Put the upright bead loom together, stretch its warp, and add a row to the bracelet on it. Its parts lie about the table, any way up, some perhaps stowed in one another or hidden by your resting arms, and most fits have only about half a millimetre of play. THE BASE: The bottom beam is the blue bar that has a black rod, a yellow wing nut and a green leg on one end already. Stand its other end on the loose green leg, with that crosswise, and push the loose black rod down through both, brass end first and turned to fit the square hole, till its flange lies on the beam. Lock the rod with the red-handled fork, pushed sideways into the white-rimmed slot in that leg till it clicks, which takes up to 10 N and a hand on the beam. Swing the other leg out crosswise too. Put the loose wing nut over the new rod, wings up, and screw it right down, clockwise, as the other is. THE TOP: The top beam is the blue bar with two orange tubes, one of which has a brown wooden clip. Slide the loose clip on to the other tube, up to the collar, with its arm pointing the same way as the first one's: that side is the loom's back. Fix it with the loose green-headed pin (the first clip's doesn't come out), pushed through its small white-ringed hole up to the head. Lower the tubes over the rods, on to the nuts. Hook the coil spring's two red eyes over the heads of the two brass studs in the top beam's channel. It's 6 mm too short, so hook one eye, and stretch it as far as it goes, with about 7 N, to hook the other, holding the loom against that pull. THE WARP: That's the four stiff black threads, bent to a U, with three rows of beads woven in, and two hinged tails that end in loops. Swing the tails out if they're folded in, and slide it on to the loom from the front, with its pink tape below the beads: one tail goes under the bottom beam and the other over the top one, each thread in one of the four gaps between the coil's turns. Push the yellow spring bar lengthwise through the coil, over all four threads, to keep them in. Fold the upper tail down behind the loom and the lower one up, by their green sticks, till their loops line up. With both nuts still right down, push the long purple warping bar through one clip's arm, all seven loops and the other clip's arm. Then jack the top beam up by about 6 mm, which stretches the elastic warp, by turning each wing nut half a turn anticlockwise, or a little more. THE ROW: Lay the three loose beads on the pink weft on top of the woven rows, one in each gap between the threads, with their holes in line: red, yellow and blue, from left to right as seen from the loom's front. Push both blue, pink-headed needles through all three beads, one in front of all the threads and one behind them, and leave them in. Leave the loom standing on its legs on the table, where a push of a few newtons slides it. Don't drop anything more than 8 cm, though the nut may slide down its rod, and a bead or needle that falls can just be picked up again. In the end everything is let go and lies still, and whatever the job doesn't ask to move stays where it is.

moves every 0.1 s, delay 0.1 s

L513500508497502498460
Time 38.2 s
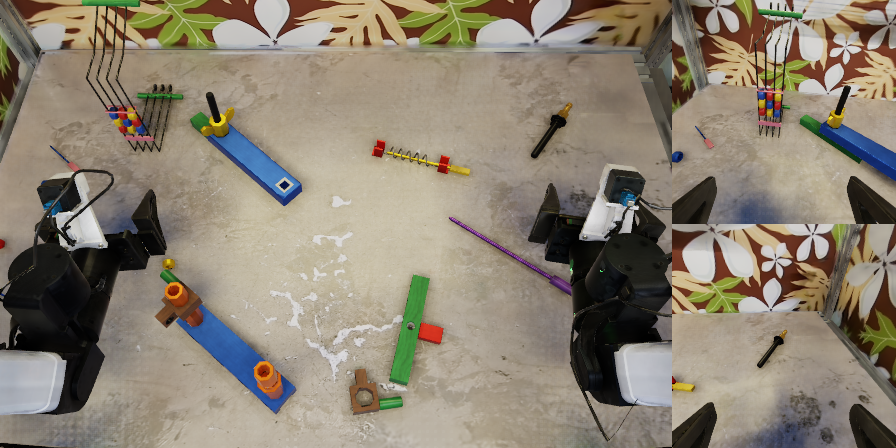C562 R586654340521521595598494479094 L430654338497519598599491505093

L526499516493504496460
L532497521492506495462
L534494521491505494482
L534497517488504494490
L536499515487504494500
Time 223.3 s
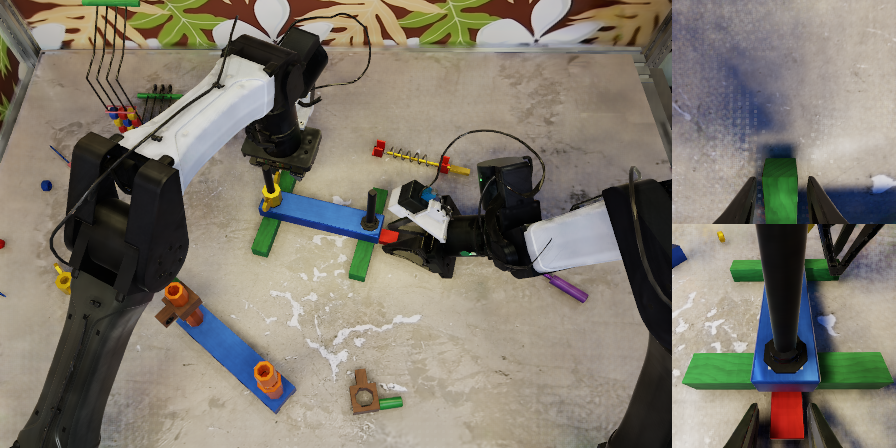C562 R522682336417552522527502596033 L483678364502600509596500474036

R508490500 L496450506504498498500
R507489500 L495459504503498498500
R507489499 L485466503503495499507
R508490498 L474472501502492500507
R507491498 L474474502502492500500
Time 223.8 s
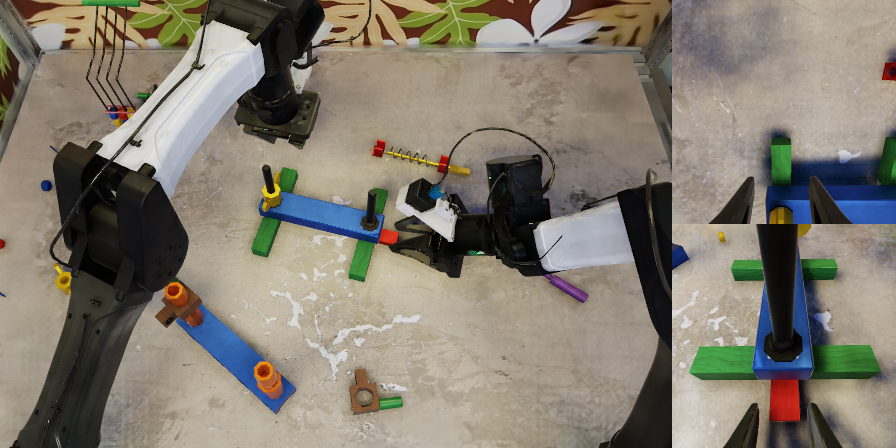C562 R524680336417552522527502596033 L483664367505599515597499476041

R508491498 L468466502505491500500
R508491498 L465457501508490499500
R508491498 L464453501509489498500
R509489497 L462451504512488498500
R509488496501500501500 L460456503513487498500
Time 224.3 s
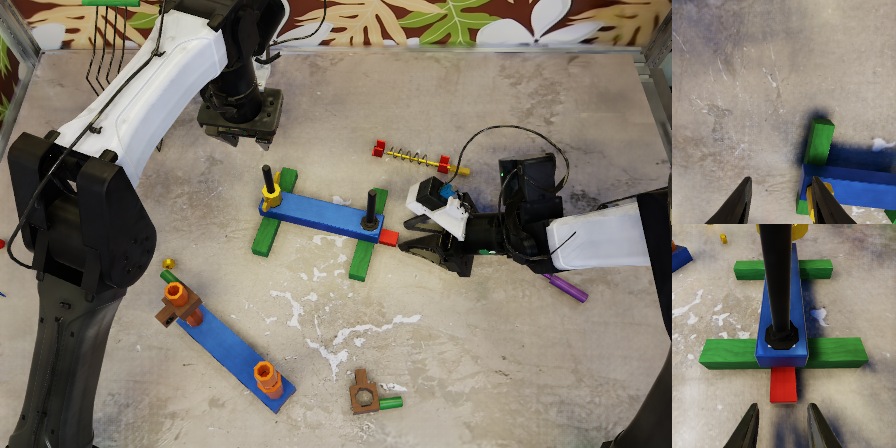C562 R527678335417552522527502596033 L470660364500599512599502488042

R510488496 L459463499511487499500
R511487495501502502500 L459466496511487499500
R512486495501503502500 L460467496513487499500
R512485494501504502500 L460469493512487499500
R515480495501506502500 L461469491513487499500
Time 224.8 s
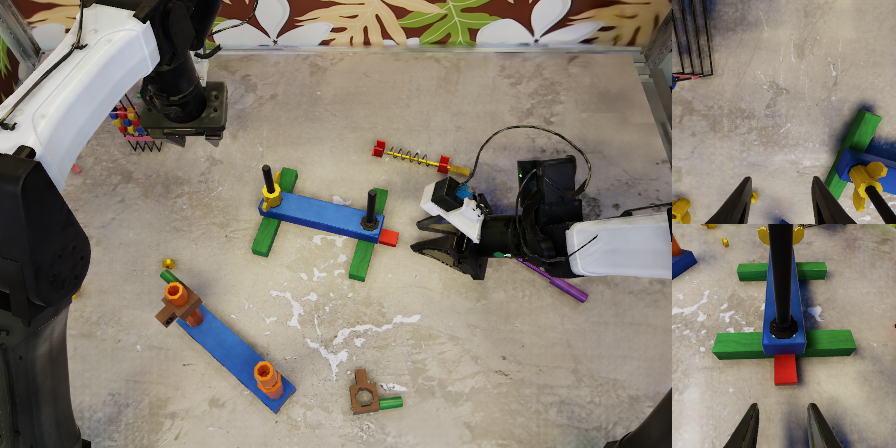C562 R532674333418551525530501595033 L453654359496599514600504505042

R518477494501508503500 L462471491514487499500
R521476493501510503500 L462474487513487500500
R525474492500511503500 L464477485513487500500
R527472491500513504500 L465479484513487501500
R529470491500514504500 L466482483512487501500
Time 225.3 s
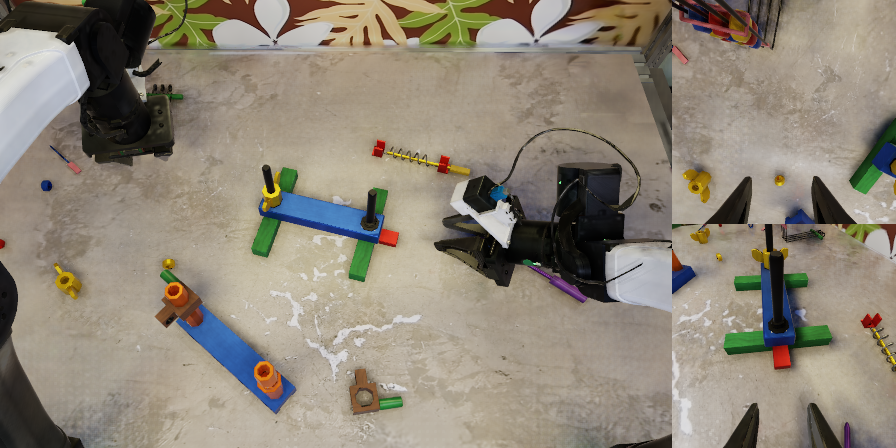C562 R540665330420549536540498592033 L437651349492598518597504522042

R530471488499514504500 L467484482512487501500
R530471488498514504500 L468487480513487501500
R531472487497514504500 L468489478512487502500
R520483489496509504500 L478486489512491502500
R519484488496509504500 L480488490512491502500
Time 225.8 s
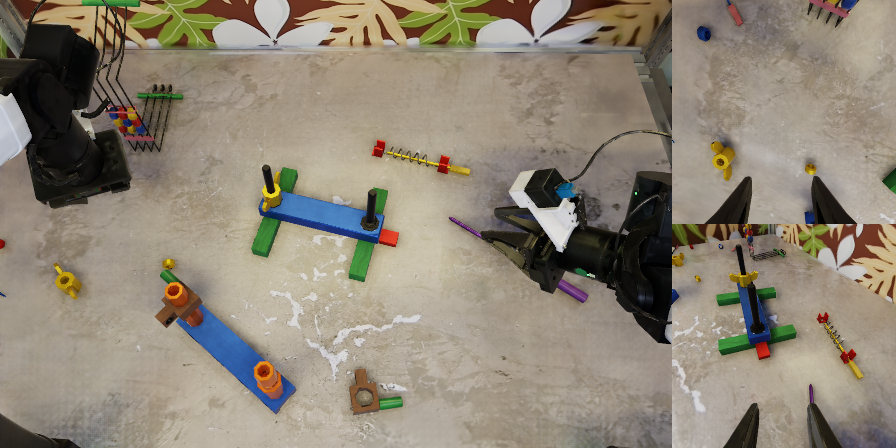C562 R553652327428544553557495582033 L425652336487597520592505538042

R521484486495510504500 L479493486512491502500
R527477485497513504500 L475497476510489502500
R529473485498513505500 L474499474511488502500
R526475486497512505500 L476500477512488503500
R523477487497510505500 L478503479512489503500
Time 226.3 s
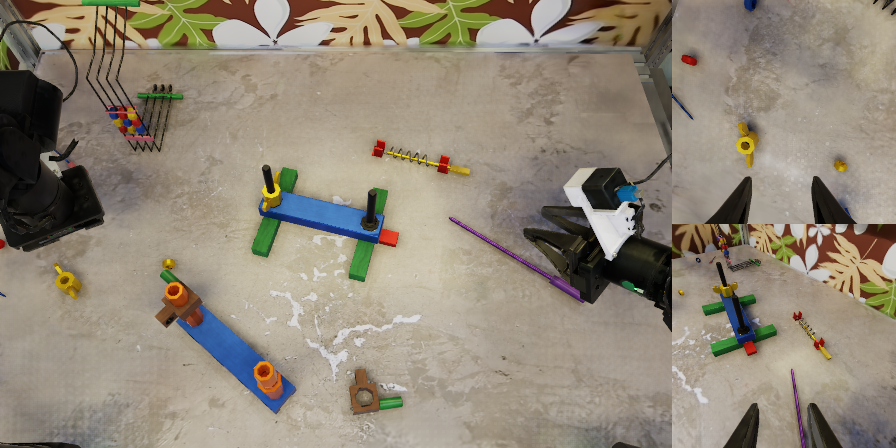C562 R563643322436542565570496572033 L417656324483596521587505549042

R514482492498506504500 L480509484511490503500
R506486497499503503500 L483513490511491503500
R500492499 L485514494510492503500
R500492501 L489504503510495503500
R500491502 L491501509511497503500
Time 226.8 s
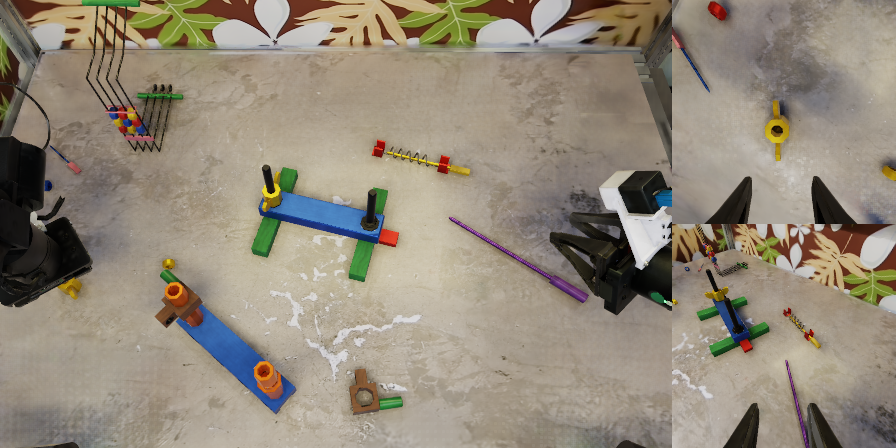C562 R568641319440542568575501566033 L412666313479596520580506559042

R500490503 L492500513511498503500
R501491503 L493504511510498502500
R500493502 L493503510509498502500
R500497501 L493501511508498502500
L494500511507499502500
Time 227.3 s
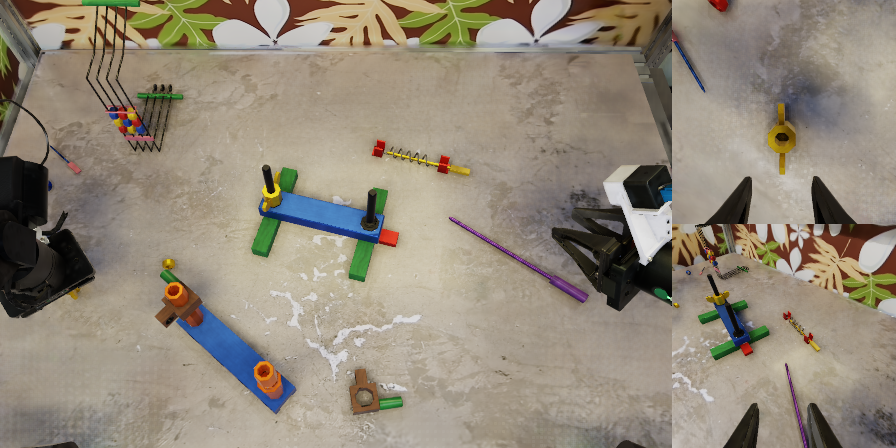C562 R568638320440541568575501566033 L411671313478595523579504561042

L494501510507499502500
L494503508506499502500
L494503507505499502500
L494500508505499502500
L495497509506499502500
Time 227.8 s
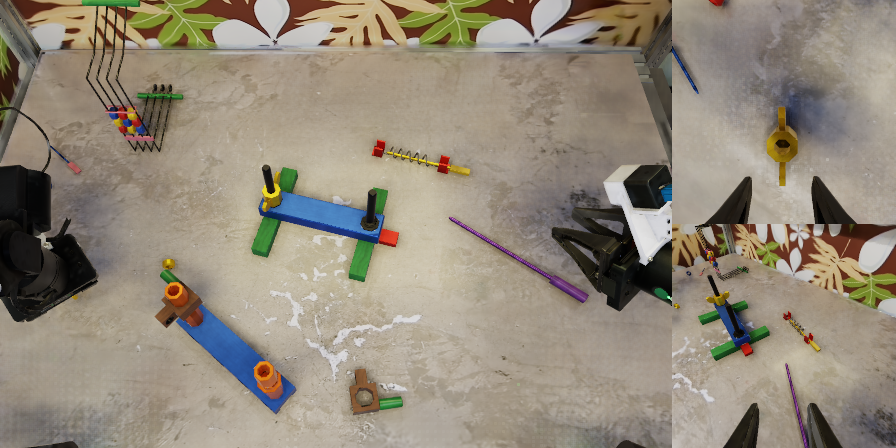C562 R568638320440541568575501566033 L410674313477594524579503561042

L495495508506499502500
L495495507505499502500
L495494507505499502500
L495494507505499502500
L496494506504499501500
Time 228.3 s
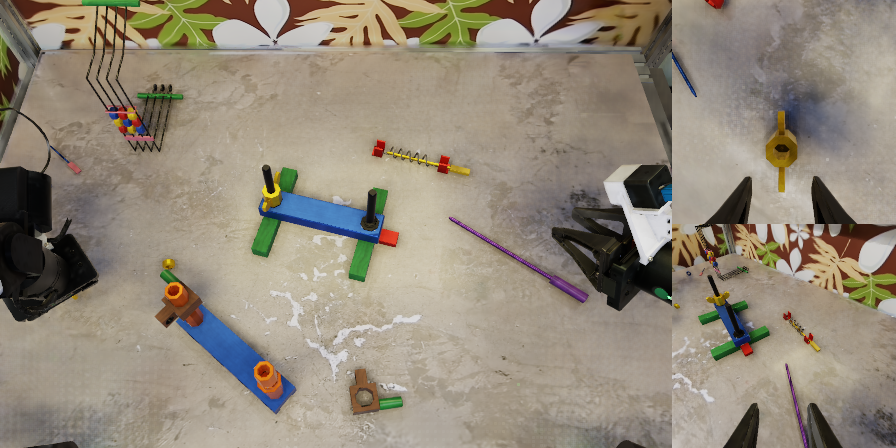C562 R568638320440541568575501566033 L410674314477594525578503562042

L498495504503500501500
L499496503
L500496502
L500497501
hold
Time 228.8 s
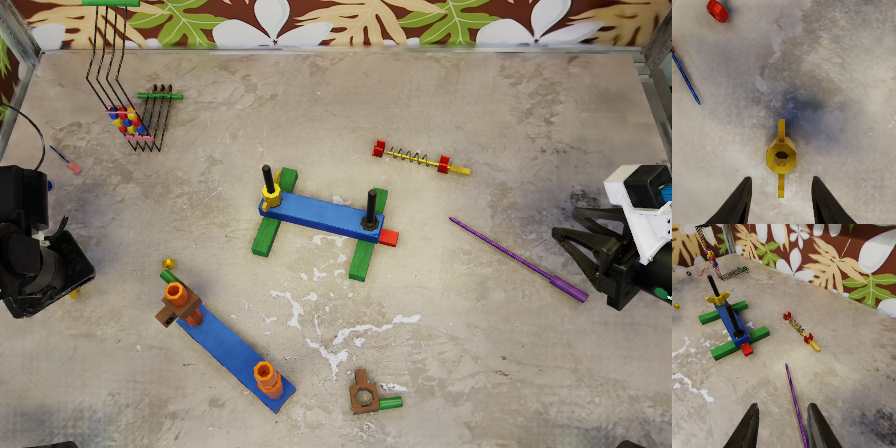C562 R568638320440541569575501566033 L409673315475593528578502563042

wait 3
L500503501
L499506502
L498507502
L498510502
L497512501499500499500
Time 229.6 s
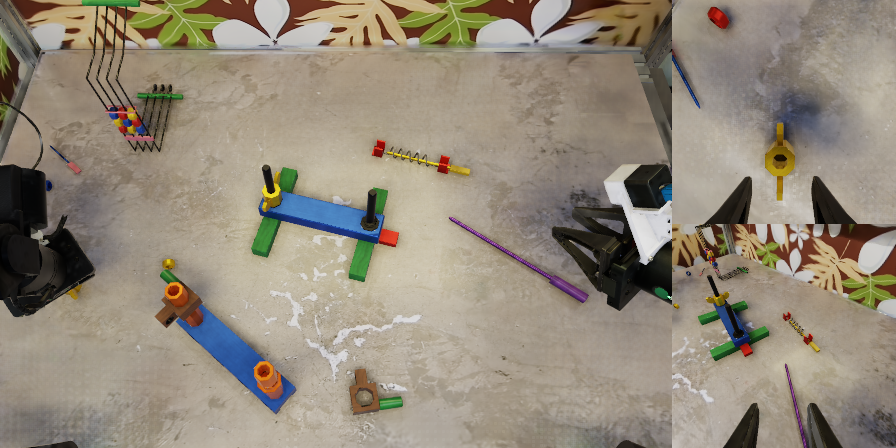C562 R568638320440541569575501566033 L408673316475592530578501563042

L498512501
L498512502
L499512504
L500512503
L500513502
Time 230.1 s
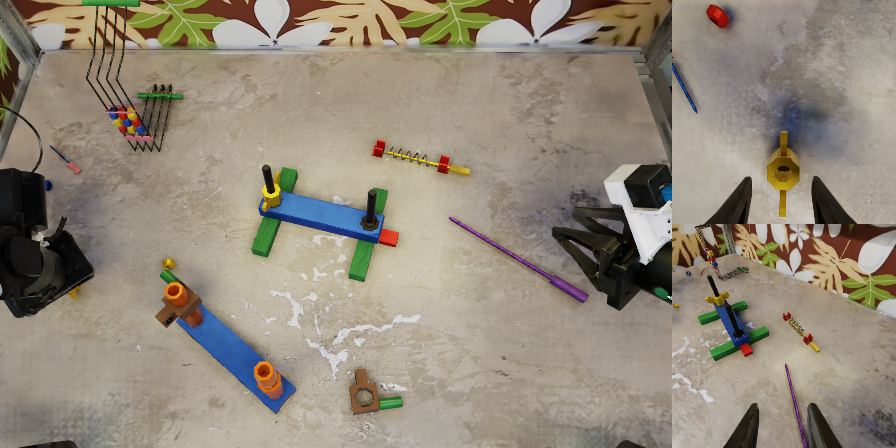C562 R568638320440541569575501566033 L407676316475592529577501563042

L500513502
L500512502
L500513502
L500513503
L500513502
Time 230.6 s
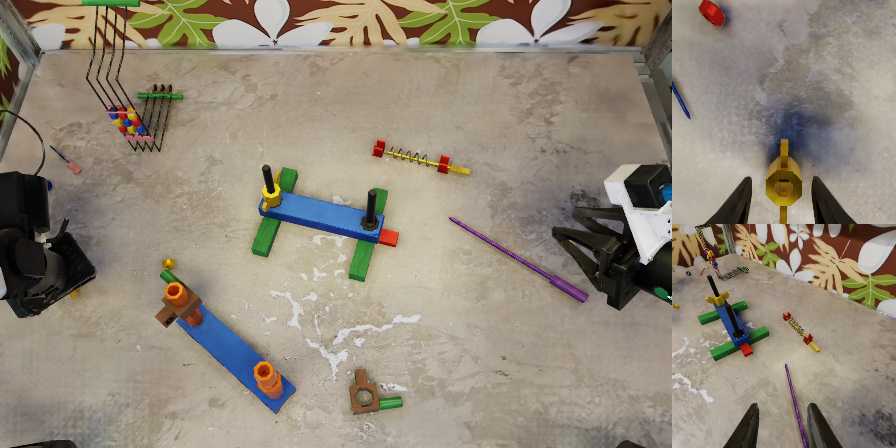C562 R568638320440541569575501566033 L406678317474592529577501563042

L501513502
L501513502
L501513502
L501510501
L502508501
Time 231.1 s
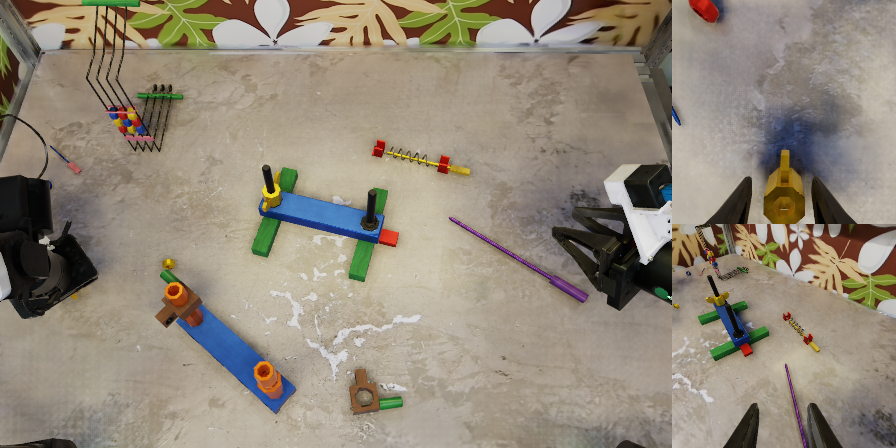C562 R568638320440541569575501566033 L405681318474592529577502563042

L503506501
L503507500
L503507499
L503507499
L503506499
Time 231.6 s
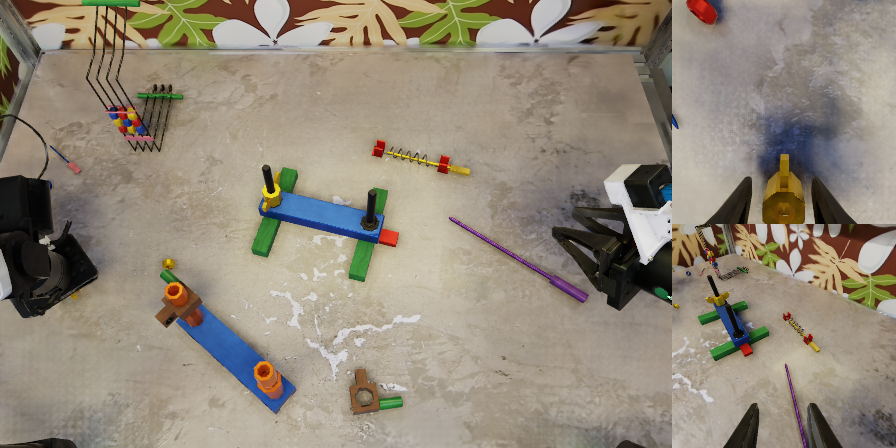C562 R568638320440541569575501566033 L405682318474592529577501563043

L503504499
L502502500
hold
hold
hold
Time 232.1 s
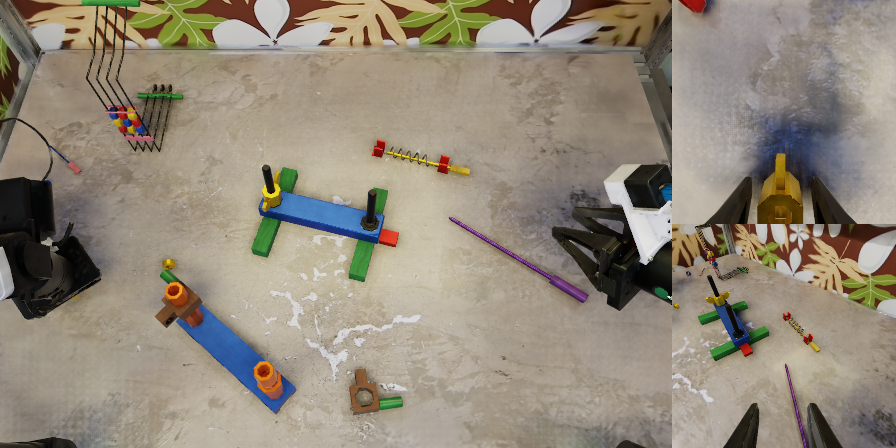C562 R568638320440541569575501566033 L406683318476593529578501563043

L500500500501500500460
L500500500501500500460
L500500499500500500476
L500500498500500500476
L500500498500500500476
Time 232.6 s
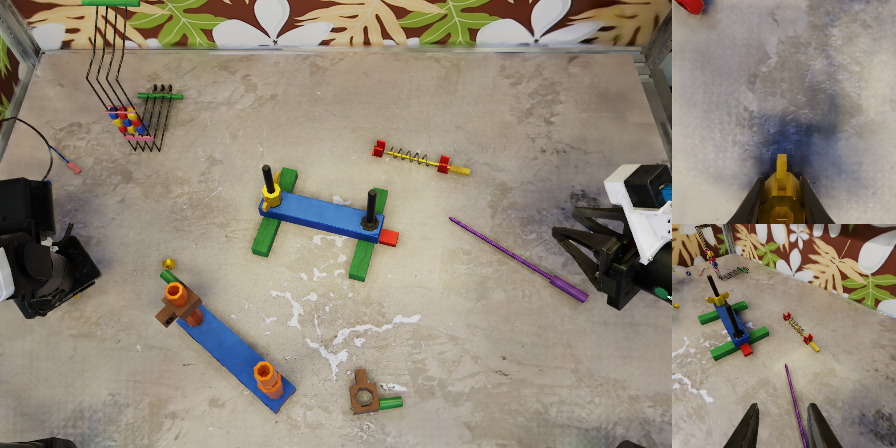C562 R568638320440541569575501566033 L406683318476593530578500562025

hold
hold
hold
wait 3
L503481498
L506462498
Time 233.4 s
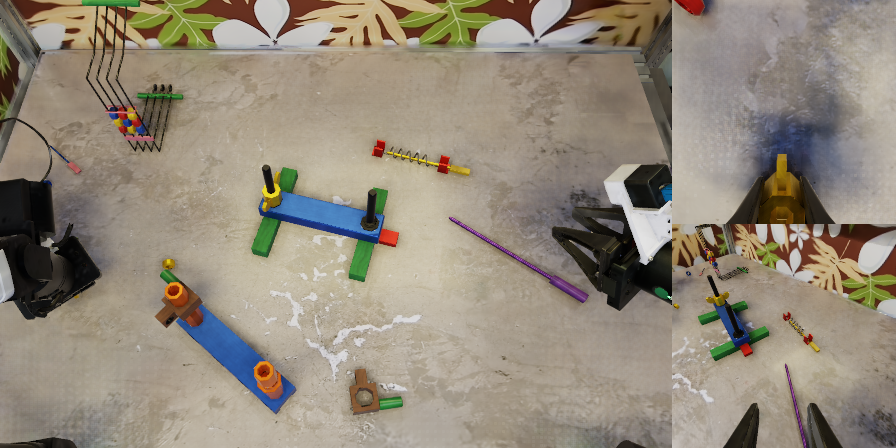C562 R568638320440541569575501566033 L406683318476592530578500562025

L513443500500501500490
L517431507
L527436508501505500490
L532445504498507500490
L535460506496509500490
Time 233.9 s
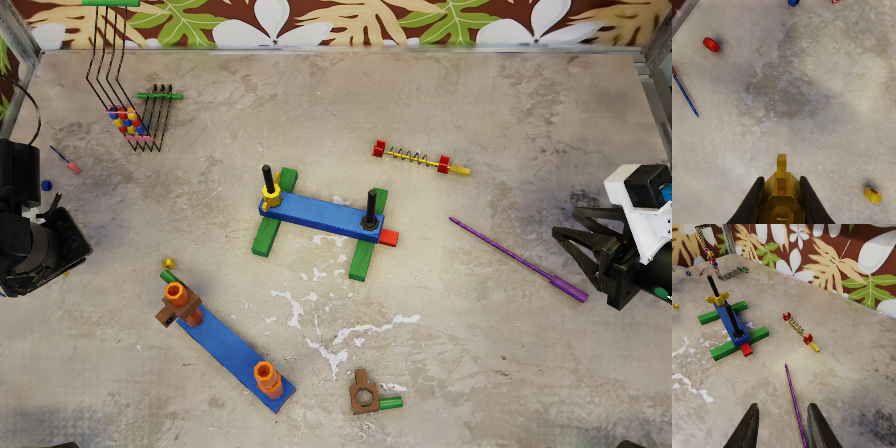C562 R568638320440541569575501566033 L412663320478592533581498558025

L536468510497510501490
L533473514499510501490
L534479516499511501490
L535480519500512501490
L538480521501514501490
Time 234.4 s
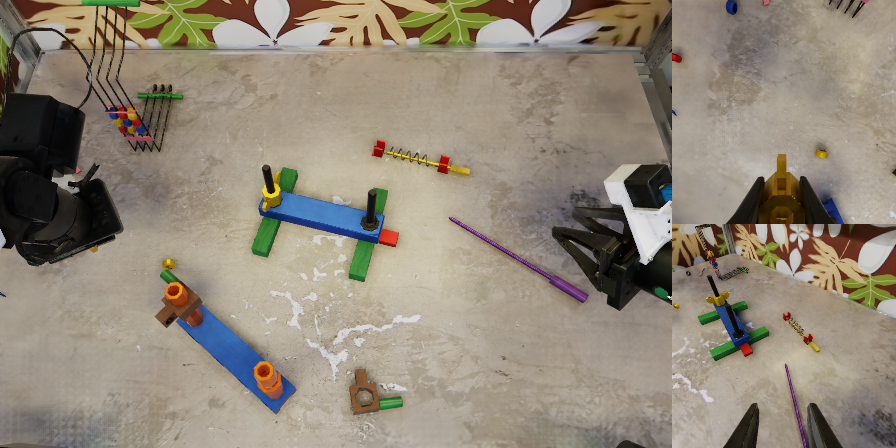C562 R568638320440541569575501566033 L427653324485593533590499544025

L527483517502509501490
L529484516502510501490
L533484515501512501490
L542481518501515500490
L532484516502511500490
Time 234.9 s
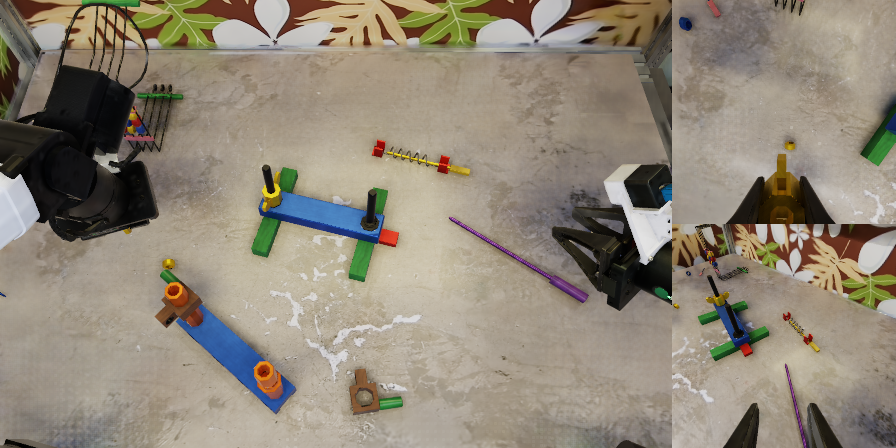C562 R568638320440541569575501566034 L439649328489593534596500529025

L533484512502511500490
L537485510501512500490
L547483511502515500490
L536486510502511499490
L535487507502511499490
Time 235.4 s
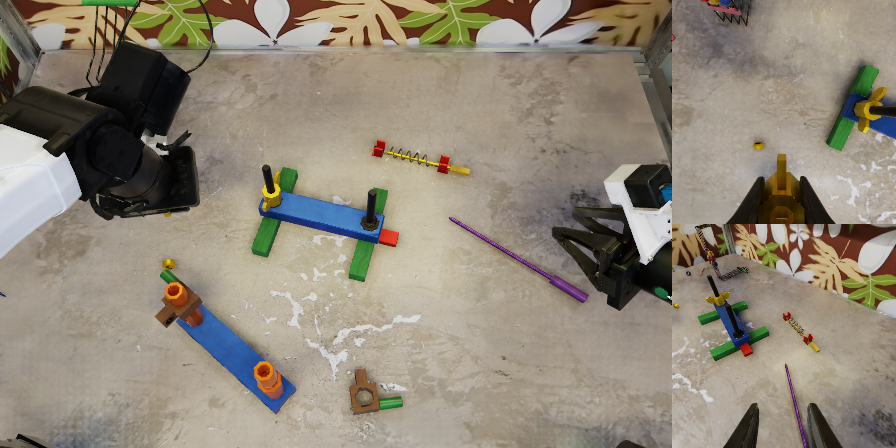C562 R568638320440541569575501566034 L453645332495593536599500513025

L537487505501512499490
L546484506502515499490
L539486506502512499490
L538488503501511499490
L539488502501511499490
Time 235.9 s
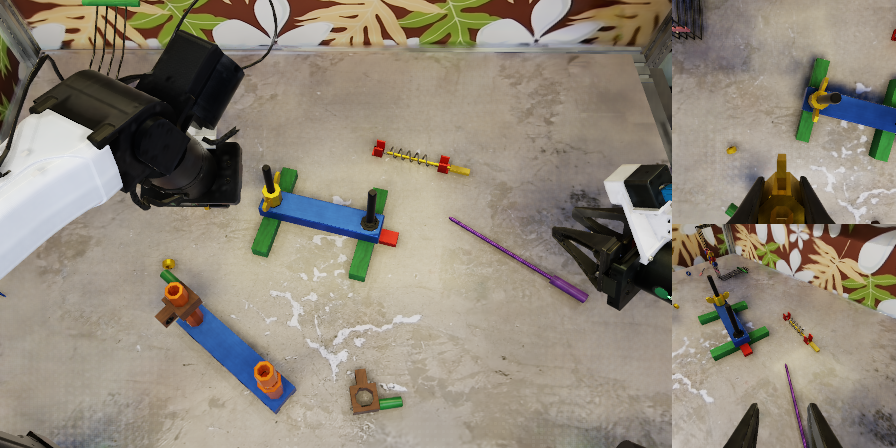C562 R568638320440541569575501566034 L466642333501593536600499498025

L547487501501513499490
L553488500502514499490
L553490501501513499490
L550492502501511499490
L549496506501509499490
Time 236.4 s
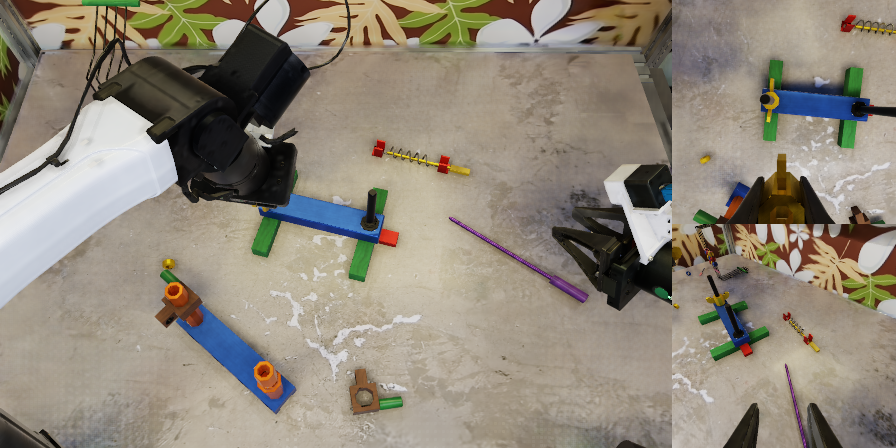C562 R568638320440541569575501566034 L483639332507593536599499483025

L549500508501507499490
L548501509501505499490
L547506510501503499490
L543508510
L538508510
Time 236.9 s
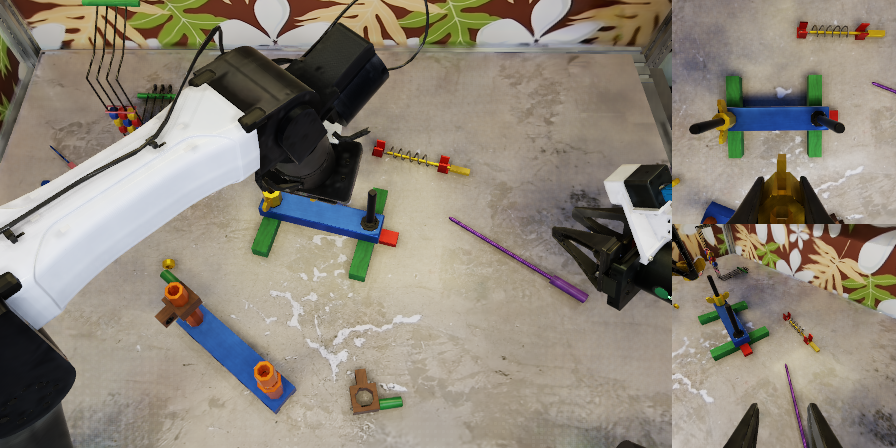C562 R568638320440541569575501566034 L500641335510593534596499474025

L530506508
L524505507
L520504506503499499490
L519504506503499499490
L518504506503499499490
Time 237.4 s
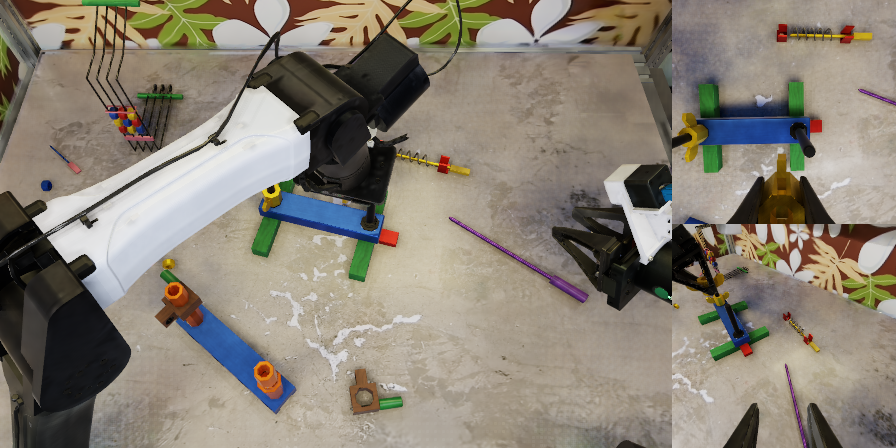C562 R568638320440541569575501566034 L508646337510594533596499473025

L518503507504499499490
L518502507504499499490
L519501508504499498490
L519500508505499498490
L517500508504498498490
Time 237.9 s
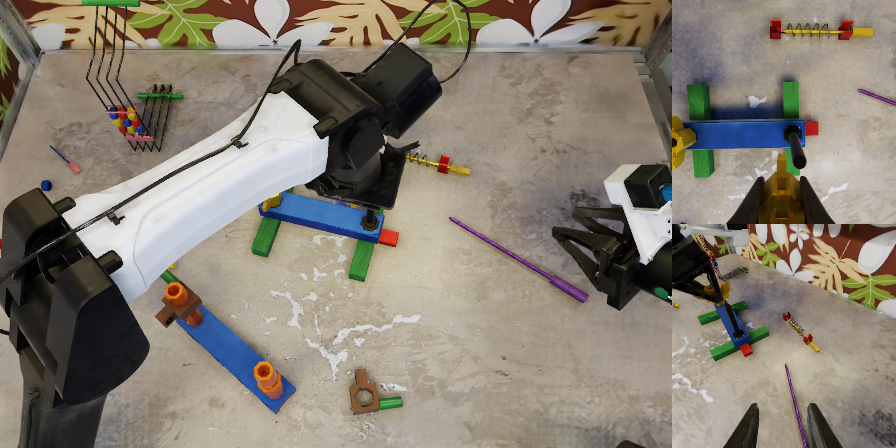C562 R568638320440541569575501566034 L511649337510594532596499473025

L515499507504499498490
L514497507505499498490
L512496506504499498490
L511496505504499498490
L511496505504499499490
L511496505504499499490
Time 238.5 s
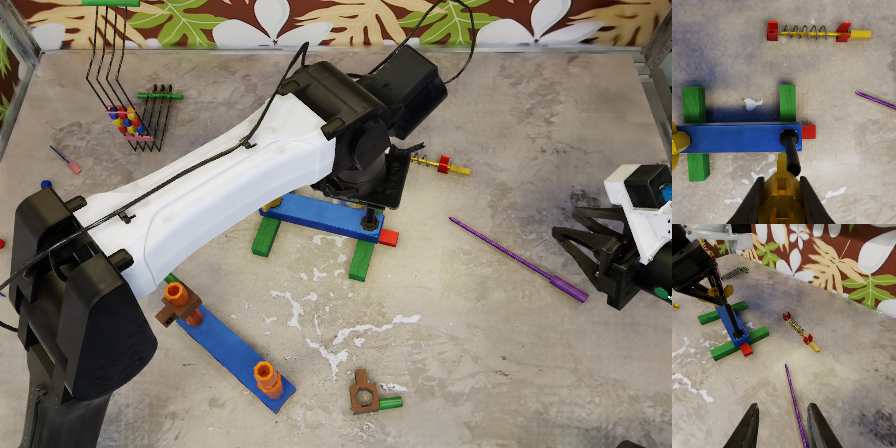C562 R568638320440541569575501566034 L512650338510594532596499473025

L510497505504499499490
L506499503
L502500503
L500500502
hold
